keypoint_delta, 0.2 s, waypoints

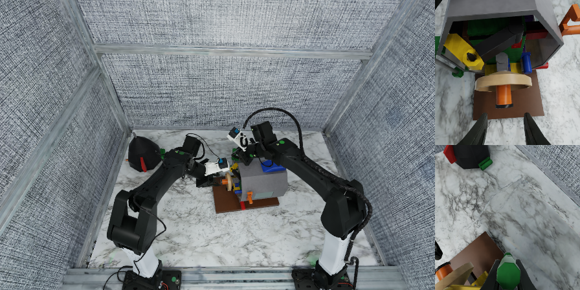R 93 707 527, -58 71 40, 56 0 83, 18. L 19 747 426, 70 71 8, 7 4 -100, 41. Camera 900, 2 78 63, 100 -3 0

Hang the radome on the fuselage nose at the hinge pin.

R500472499497492512491490503 L500500500500500496500499505
